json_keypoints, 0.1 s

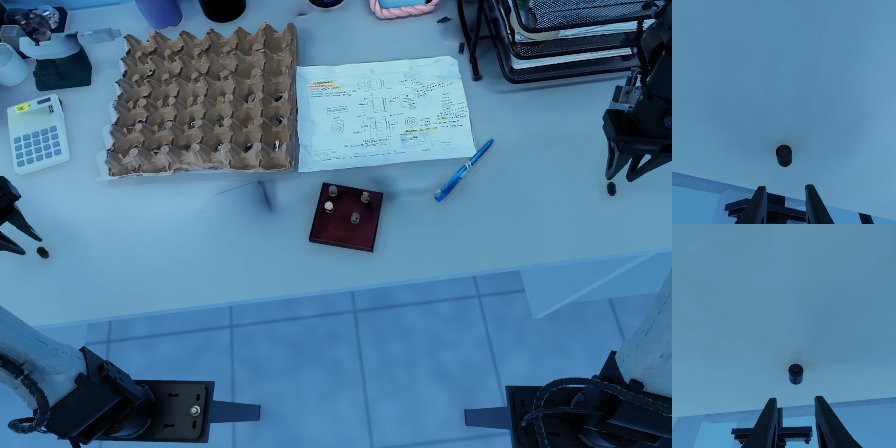R 348 -403 42, -34 4 -94, -12 -99 0, 27. L 238 512 44, -24 -24 -94, 73 -68 -1, 26. Camera -2 -11 687, 38 6 -92, 2 -100 -6
{"right": {"points": [388.4, -407.4, 154.7, 350.2, -379.9, 41.8, 344.8, -426.1, 42.0]}, "left": {"points": [266.4, 540.7, 156.4, 254.4, 495.8, 43.3, 220.8, 527.3, 43.8]}}

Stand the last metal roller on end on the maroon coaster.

{"right": {"points": [388.7, -406.9, 154.4, 350.7, -379.4, 41.5, 345.2, -425.9, 41.7]}, "left": {"points": [266.4, 540.7, 156.1, 254.6, 495.4, 43.1, 220.5, 527.4, 43.5]}}
